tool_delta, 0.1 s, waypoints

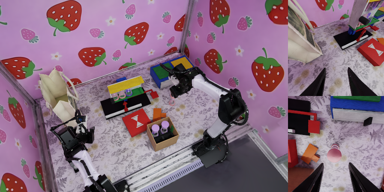R 194 961 665, -15 95 26, 87 0 50, 58. L -303 939 421, 7 57 82, 100 0 -9, 52. Camera 1096, 0 83 56, 100 1 0

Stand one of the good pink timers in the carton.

R500500500500501500501 L500500500501499500499
